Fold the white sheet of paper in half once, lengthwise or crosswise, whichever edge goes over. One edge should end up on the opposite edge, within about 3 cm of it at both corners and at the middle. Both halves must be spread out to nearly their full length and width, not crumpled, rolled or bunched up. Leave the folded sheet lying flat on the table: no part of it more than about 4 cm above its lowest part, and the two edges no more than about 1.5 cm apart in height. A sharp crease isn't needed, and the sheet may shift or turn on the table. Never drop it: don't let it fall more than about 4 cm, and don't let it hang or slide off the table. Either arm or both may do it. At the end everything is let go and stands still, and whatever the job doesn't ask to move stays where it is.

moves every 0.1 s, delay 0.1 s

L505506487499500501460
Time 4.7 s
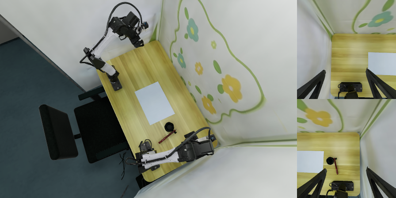C574 R570752257541588523545502411092 L485751425544587522546499411092

L509511474499500501460
L508509475499499501460
L506506475500497499478
L508507472501496499489
L510511466500496500500
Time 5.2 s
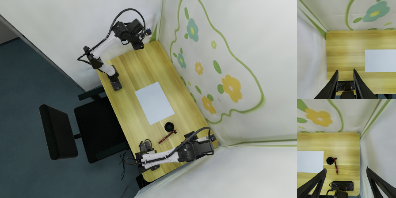C574 R570752257541588523545502411092 L489756414541589517542498409032

L507506478500495499500
L507507480500494499500
L509508475500495499500
L511511467500496500500
L508507479500495499500
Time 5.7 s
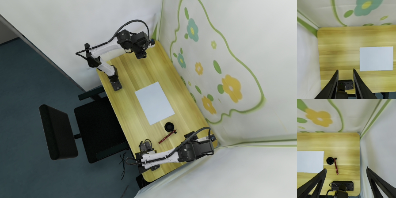C574 R570752257541588523545502411092 L493762401539591515541498409031

L509509480500494499500
L511512476500494500500
L514516468499496501500
L511512479499495501500
L511512479499494501500
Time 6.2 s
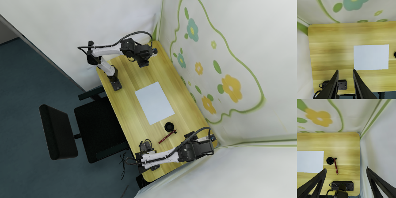C574 R570752257541588523545502411092 L497767388537592514541497409032

L512513474499495500500
L515517467499496501500
L511513477500496501500
L511513477500496500500
L512513474499496500500
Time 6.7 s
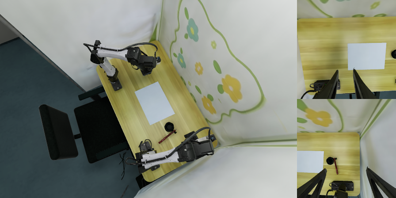C574 R570752257541588523545502411092 L501773377533593512542497409031

L514518467499497501500
L511514477499497501500
L512513476499497500500
L513512472498497500500
L516516464
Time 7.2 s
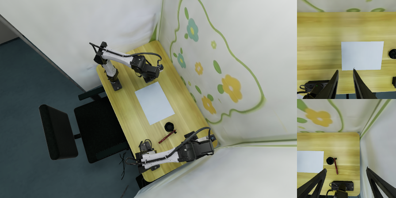C574 R570752257541588523545502411092 L505779365530595511542497409031

L514510474498497499500
L515506473497497498500
L518504469496498498500
L520509460496499498500
L516506469496499498500
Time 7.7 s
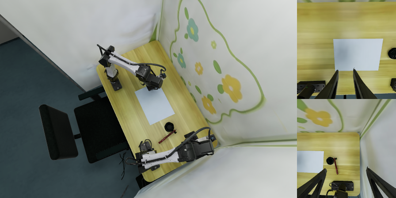C574 R570752257541588523545502411092 L508787354526596510543498410031

L515507469495498499500
L517507465494498499500
L519512457494499500500
L513509466495500500500
L514509466494500500500
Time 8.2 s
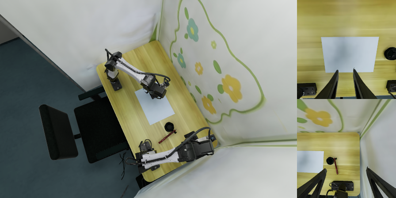C574 R570752257541588523545502411092 L513795342522597508543498410031

L516509464493499500500
L518514457493500501500
L512511466494500501500
L512511466494500501500
L515511463493499501500
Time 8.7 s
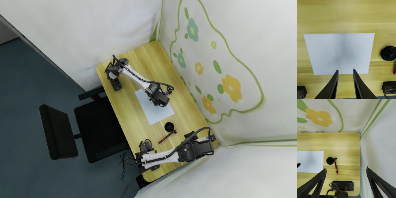C574 R570752257541588523545502411092 L517802332518598505543496410031

L517517457493500501500
L511515466494500502500
L510515467493500502500
L513515464492500502500
L514519460492500503500
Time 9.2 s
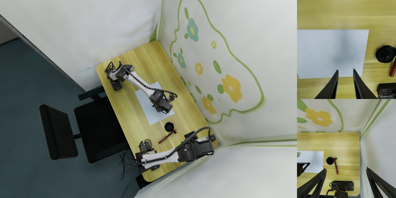C574 R570752257541588523545502411092 L521810321514599500543494410031

L509517467493501503500
L507516472494501502500
L508511475494500500500
L509510475495500499500
L506511478496500500500
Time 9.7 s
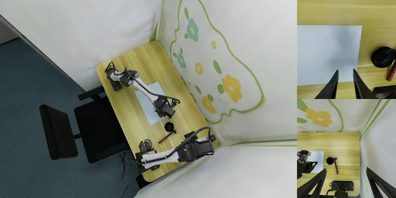C574 R570752257541588523545502411092 L524818313510599496543492410031

L506509480496500500500
L506506482496500499500
L506504483496500499500
L506504483496500499500
L506505483496500499500
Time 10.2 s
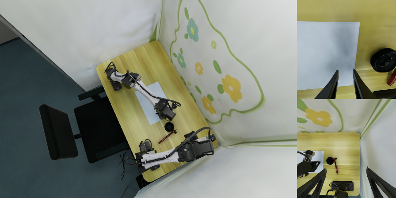C574 R570752257541588523545502411092 L525822309509599495543492410031

L505506483497500499500
L504503485497500499500
L504500486497501499500
L504498488497501499500
L504498489497500499500
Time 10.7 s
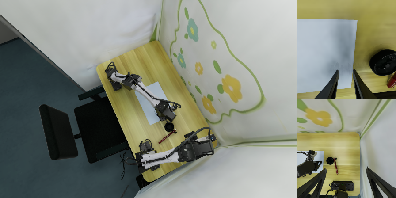C574 R570752257541588523545502411092 L526824307509599494543491410031

L503499491
L502499491
L501500492
L500499494
L500500497
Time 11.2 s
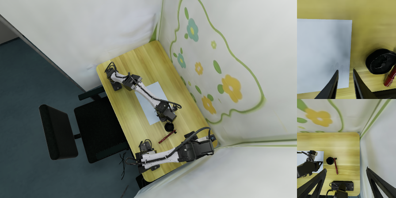C574 R570752257541588523545502411092 L526824305509599492543489410031

hold
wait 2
L501503500
L501506500499500498500
L500508501
L495512505
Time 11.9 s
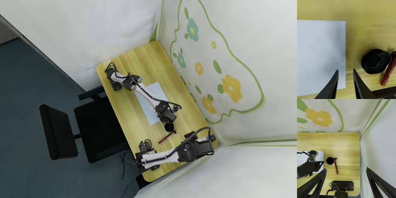C574 R570752257541588523545502411092 L528824303512599490543485411031

L493512506502501502500
L493512506
L492513507503501503500
L493514507503500502500
L493515506502500502500
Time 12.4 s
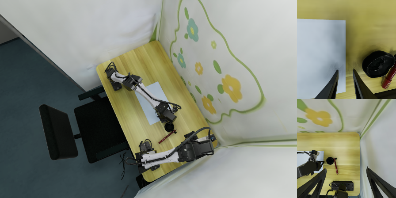C574 R570752257541588523545502411092 L528826303513599489543484411031

L492518507503500503500
L491518507503501503500
L492518507503501503500
L491520507503501503500
L500500500500500500500
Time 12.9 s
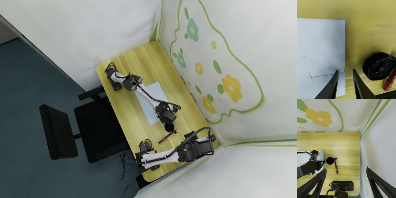C574 R570752257541588523545502411092 L529828303514598488543484411031

L500500500
hold
hold
L499502501501500500469
L499502501501500500469
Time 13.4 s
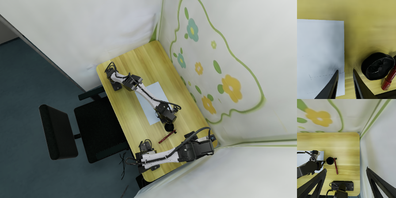C574 R570752257541588523545502411092 L529827302514598488543483411021

L498502501501500501491
L498501501500500501492
L499501501500500500492
L499501501500500500492
L499492502498500499492
L498485502496501499492
L497471505493501498492
L495456508489501496492
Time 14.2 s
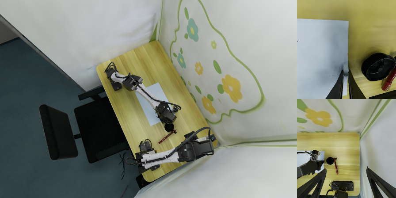C574 R570752257541588523545502411092 L528827302514598487542482411009

L497458506490501496492
L502464505493500496492
L505477505496500497492
L503486507498500498492
L504486507498500498492
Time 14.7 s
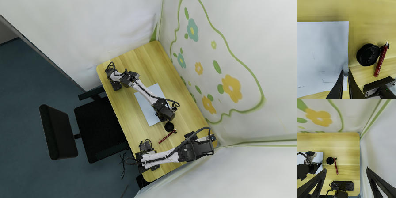C574 R570752257541588523545502411092 L527820302516597480542475412009

L504486507
L504486506498500498492
L502488504
L500493501
hold
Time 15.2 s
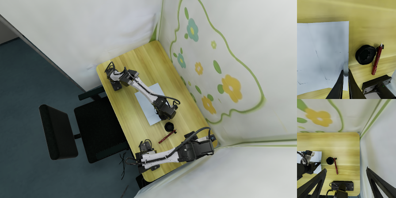C574 R570752257541588523545502411092 L528816304517596478541473413009

L500502500
L500502500
L500502500
L500502500
L500502500
hold
hold
hold
L500502500
hold
L500502500
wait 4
L497487506497500499492
L494472512493500498492
L489452524489501497492
L489433530484501493492
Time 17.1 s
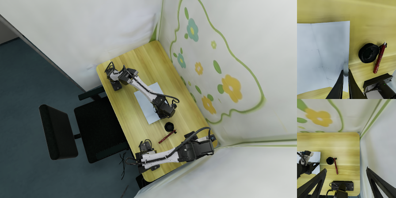C574 R570752257541588523545502411092 L525814308516596475542471414009

L484434538482502492492
L478444543482503493492
L476464541485504495492
L477478536487504496492
L478485532488505496492
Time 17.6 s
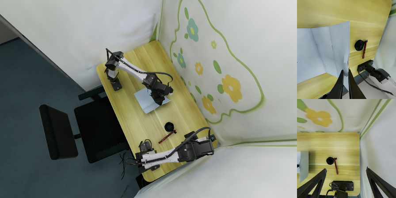C574 R570752257541588523545502411092 L519794327526586456540449424009

L483489520491505498492
L484491520491505497492
L482494523490505496492
L479497533489504495492
L485494521491504495492
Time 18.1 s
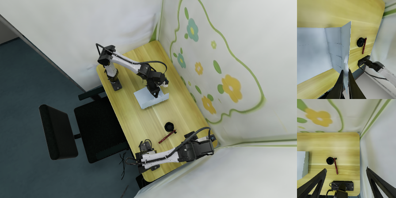C574 R570752257541588523545502411092 L513793339528580447538441429009

L485498519491505495492
L484503521490505495492
L480508530489504495492
L486502519491505495492
L486504516491506494492
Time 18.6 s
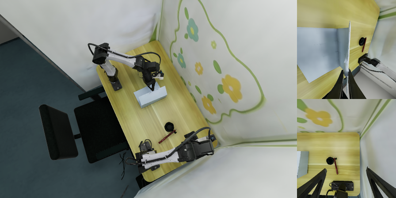C574 R570752257541588523545502411092 L506797353532572439537431437009

L486508518491506494492
L482515525490505494492
L488508516492505494492
L489511513492506493492
L490516514492506493492
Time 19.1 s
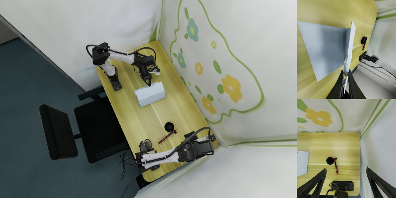C574 R570752257541588523545502411092 L501803362534566433534425443009

L487526520492505495492
L490519512494505496492
L492519509495505495492
L493520508497505495492
L492525509497504497492
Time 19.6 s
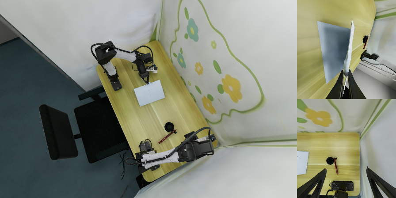C574 R570752257541588523545502411092 L497812370535561428530421447009

L493522507498504497492
L495517505498503497492
L497513503498503498492
L497511502498502498492
L498509501498502498492
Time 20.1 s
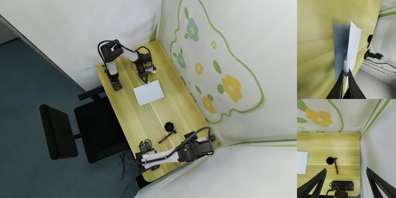C574 R570752257541588523545502411092 L495821374534560428528420447009

L498508500497501499492
L498508500497501500492
L498509500497501500492
L498508500
L498505499
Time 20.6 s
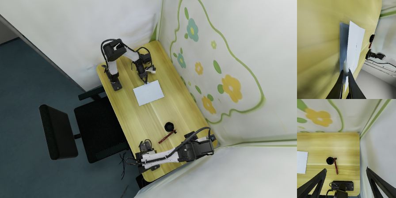C574 R570752257541588523545502411092 L495824375534560427528420447009

L498502498
L499501498
L499501498
L499501498
L499501498
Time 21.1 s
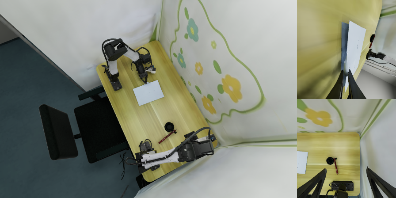C574 R570752257541588523545502411092 L494825375534559427527420447009

L499500498
hold
hold
hold
hold
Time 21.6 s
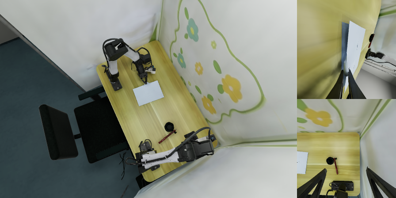C574 R570752257541588523545502411092 L494825375534558426527419448009

hold
L500500500500500500514
L500500500500500500514
L500500500500500500511
hold
hold
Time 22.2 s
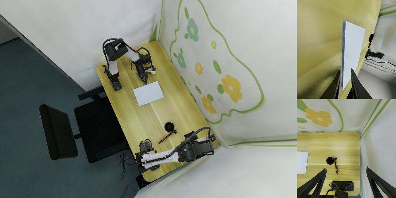C574 R570752257541588523545502411092 L494825375534558426527419448022

hold
L497499507
L493497514
L493484520
L498472524503502496500
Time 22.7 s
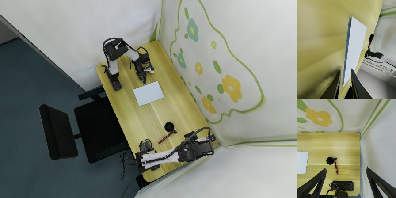C574 R570752257541588523545502411092 L491825376532557425532418451022

L505453524505502492500
L507440523507503489500
L509455518509503489500
L510477513509503490500
L506492507506503495500
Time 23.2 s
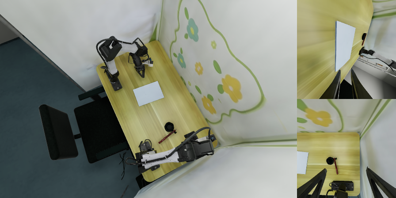C574 R570752257541588523545502411092 L489809382533555424530417453022

L504494506505502497500
L504494506505501497500
L504494506505501498500
L503495505504501498500
L502496503503501499500
